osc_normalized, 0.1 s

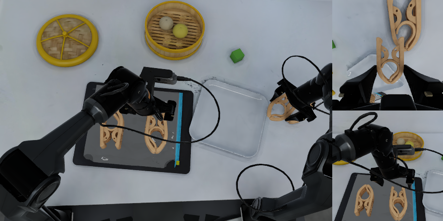R 311 -389 74, 0 21 -98, -82 -56 -12, 68. L 281 17 130, 5 -24 -97, 25 94 -22, 99. Camera 3 26 901, 34 -6 -94, -3 -100 5

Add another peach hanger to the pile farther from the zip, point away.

[-0.013, 0.061, 0.009, 0.043, 0.007, -0.029, -0.24, -0.009, 0.006, 0.031, -0.037, -0.016, -0.027, -1.00]
